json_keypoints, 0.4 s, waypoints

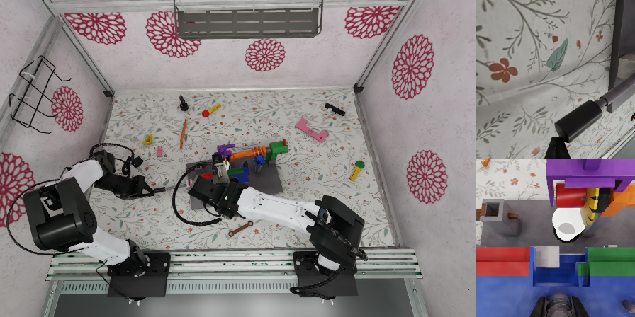R 249 30 126, 62 11 -78, 18 -98 0, 17. L 241 293 47, 2 -58 -81, 2 -81 58, 0. Camera -42 -35 905, 44 1 -90, -1 -100 -2
{"right": {"points": [174.4, 16.7, 219.2, 245.8, 48.0, 126.2, 252.3, 12.0, 126.3]}, "left": {"points": [238.6, 363.1, 144.3, 241.3, 285.3, 52.4, 240.9, 301.5, 40.8]}}

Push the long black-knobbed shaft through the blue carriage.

{"right": {"points": [173.7, 16.9, 219.1, 246.6, 39.9, 126.1, 250.2, 20.3, 126.2]}, "left": {"points": [241.9, 355.1, 145.5, 245.6, 278.5, 52.6, 245.4, 294.9, 41.2]}}
